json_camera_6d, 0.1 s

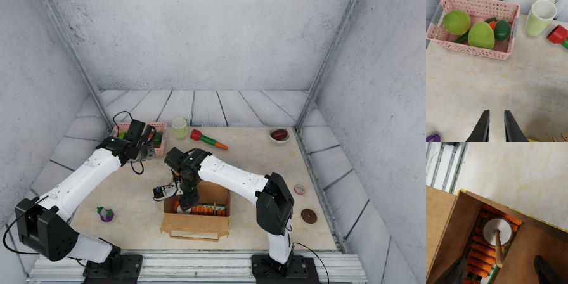R -117 218 757, -31 69 66, -33 -73 60, 76. L -279 43 811, -14 6 99, 97 -17 15, 18. Camera 875, 1 -66 -75
{"right": {"position": [-0.117, 0.218, 0.757], "rotation": [-0.889, 0.030, -0.456, -0.333, -0.725, 0.602], "gripper": 0.076}, "left": {"position": [-0.279, 0.043, 0.811], "rotation": [-0.175, -0.984, 0.037, 0.974, -0.168, 0.150], "gripper": 0.018}}

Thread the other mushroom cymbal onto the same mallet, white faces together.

{"right": {"position": [-0.115, 0.210, 0.748], "rotation": [-0.889, 0.027, -0.457, -0.333, -0.722, 0.606], "gripper": 0.076}, "left": {"position": [-0.279, 0.043, 0.812], "rotation": [-0.175, -0.984, 0.037, 0.974, -0.168, 0.150], "gripper": 0.018}}
